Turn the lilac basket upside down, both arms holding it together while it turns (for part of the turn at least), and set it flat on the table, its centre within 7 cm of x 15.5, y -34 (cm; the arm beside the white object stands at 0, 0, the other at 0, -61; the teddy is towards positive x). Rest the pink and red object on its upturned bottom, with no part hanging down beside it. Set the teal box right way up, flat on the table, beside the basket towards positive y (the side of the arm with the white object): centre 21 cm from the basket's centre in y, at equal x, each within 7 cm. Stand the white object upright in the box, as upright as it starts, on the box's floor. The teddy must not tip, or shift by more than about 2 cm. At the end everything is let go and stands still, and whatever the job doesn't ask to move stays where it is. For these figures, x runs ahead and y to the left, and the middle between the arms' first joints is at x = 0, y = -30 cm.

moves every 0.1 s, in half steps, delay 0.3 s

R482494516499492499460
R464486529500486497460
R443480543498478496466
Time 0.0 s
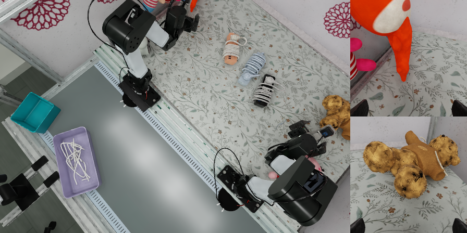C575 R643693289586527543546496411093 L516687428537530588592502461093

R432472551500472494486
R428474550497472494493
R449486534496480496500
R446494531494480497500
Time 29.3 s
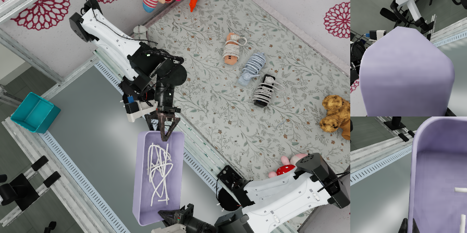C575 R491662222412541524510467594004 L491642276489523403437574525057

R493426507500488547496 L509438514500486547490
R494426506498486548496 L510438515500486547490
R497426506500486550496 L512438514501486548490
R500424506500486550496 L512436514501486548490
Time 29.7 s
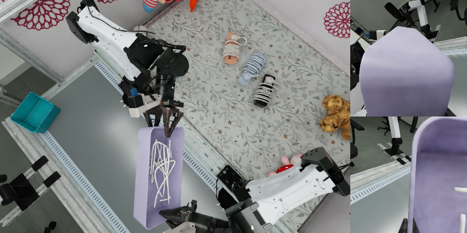C575 R491653223404520518511469594004 L492633278491521403421558520057

R499422504499484551496 L512436514500486550490
R502420504497484550496 L512436514500484550490
R503420503497484550496 L512438514500484550490
R507418504496484551496 L512440514500484550490
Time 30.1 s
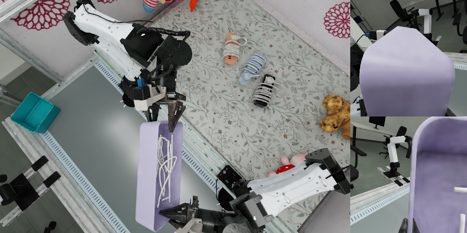C575 R492643225401498512512470595004 L494624279492520402409538515057

R507420504496484551496 L512442514500486550490
R509422505496484551496 L512444514500486547490
R510424504496484548496 L512446514500486547490
R510428504496484548496 L512450514500486544490
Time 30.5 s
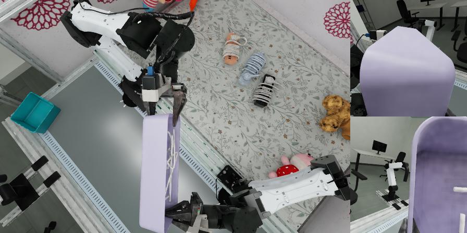C575 R493633226403475506512474596004 L496614281495519402402516508057

R513428504496484545496 L512450514500486544490
R513430504496484545496 L512452514500486544490
R516432504496482545496 L513452512500486544490
R514438502495484543496 L513458512501488540490
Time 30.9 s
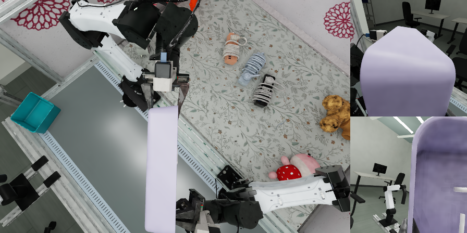C575 R493623228411455501513477596004 L497605283496517402400494503057

R516442501497484538496 L512462511500488535490
R513452501495486531496 L509472511499490527490
R511458500495488523496 L505478510499492521490
R506470500495490514496 L504486507500494514490
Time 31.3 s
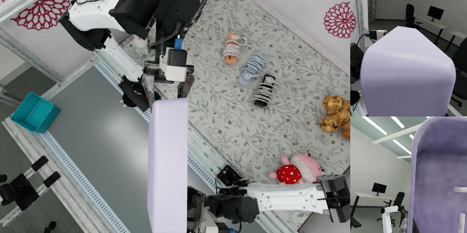C575 R495615229421438496512479597004 L499598284498517401403475498057

R503482497496492507496 L504492507500496508490
R499488499496492504496 L502498507500496506490
R497492497496492504496 L500500506
R497492497497492503496 L500500506
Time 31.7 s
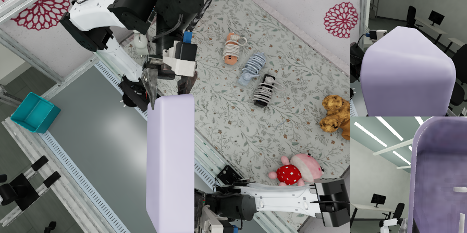C575 R495612229426433495512480597004 L500595284499516401405468495057

R496492499497492503496 L500502506
R496492499497492503496 L499502507
R496492499496494502496 L500502506
R494494497496494502496 L500502506
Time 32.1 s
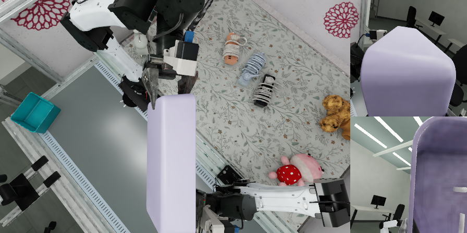C575 R496612229427432495511481597004 L500595284500516401406467495057

R494494497496494502496 L500502506
R496494499496494502496 L499502504
R496494499496494502496 L499502504
R496494499496494502496 L499502504
R494494497496494502540 L500502506
R494494497497494500540 L500502506
R494494494499494501527 L499500504
R495494490501492501500 L496496502
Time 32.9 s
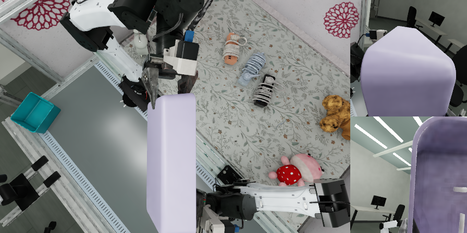C575 R496612230427432496512482598017 L500595285500516401406466494057

R495494490503492503500 L496496502497502494490
R495494490503492503500 L496496502497504494490
R495494490503492503500 L497496500498504493490
R494494489504492501500 L497496500498504493490
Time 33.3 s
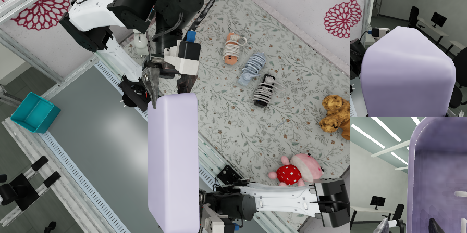C575 R495612230427432497512484598043 L500596285502517402407463492057

R495494487504492501500 L497496500498504493490
R510506490504494498500 L497496500498504493490
R521518490504494496500 L497496500498504493490
R541538492503494491500 L497496500498504493490
R551554493503496489500 L493494499497506492490
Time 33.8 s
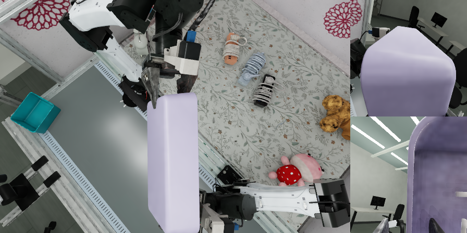C575 R496612230427432498512484598043 L500596285502517402407463492057

R531552491504496487500 L493494499497508492490
R511564486504492479500 L493492499497506492490
R497574480505490472500 L493492499497506492490
R478596474503484459500 L482498510496502496490
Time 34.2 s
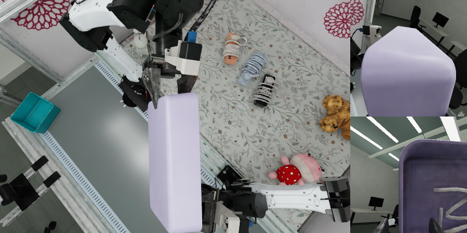C575 R508614232429430501514487598043 L501596285503518402408463490057

R460602467499478452500 L469504521496498502490
R437610462494476445500 L451522534493492510490
R431620459493474441500 L439534544492488517490
R447596463493476452500 L450528535493490516490
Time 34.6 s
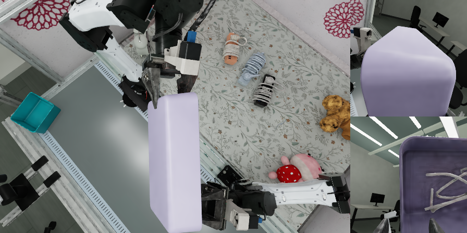C575 R508624232420440501510488599043 L499597287505518402408462488057

R454596464492478454500 L458530529492488517490
R459600461489476454500 L461542526492488523490
R466588463490478461500 L475550520494488524490
R469594465490478458500 L479552519492486523490
